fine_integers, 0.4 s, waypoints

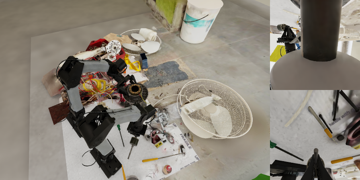R 204 -181 51, -11 -7 -99, 45 -89 1, 7. L 347 11 187, 13 -94 -31, 99 14 -3, 91. Camera -5 -392 893, 41 44 -80, 73 -68 0
20385,-18101,5118,30105,7220,-1971,726,34718,1068,18700,13061,15343,-9750,9105

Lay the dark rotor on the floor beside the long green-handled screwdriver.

18277,-18066,3471,30065,7096,-3252,0,34776,1264,18608,13012,15444,-9733,8060
